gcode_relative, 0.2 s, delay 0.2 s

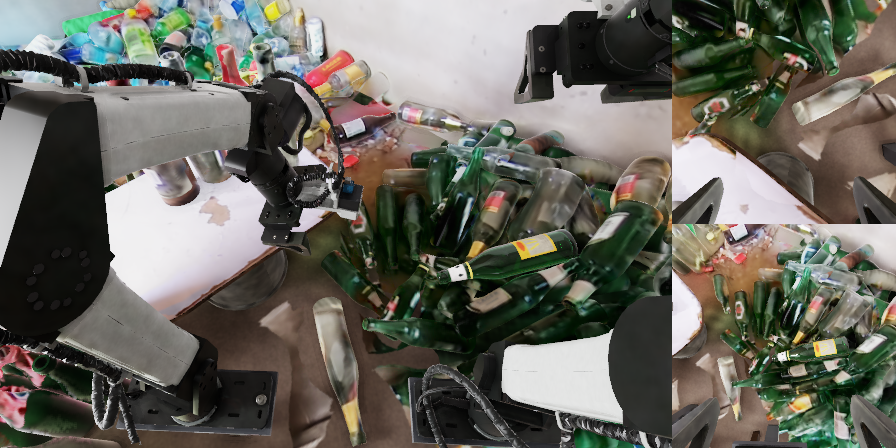R 276 -239 590, 49 1 -87, 3 -100 0, 94. L 255 58 353, 2 -36 -93, -98 19 -10, 93. Camera -83 -1 832, 58 3 -81, 4 -100 -1

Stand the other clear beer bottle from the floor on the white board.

T2 G91 G1 X-11.7 Y-7.2 Z-14.1 A0.9 B0.1 C-4.8 S93.5
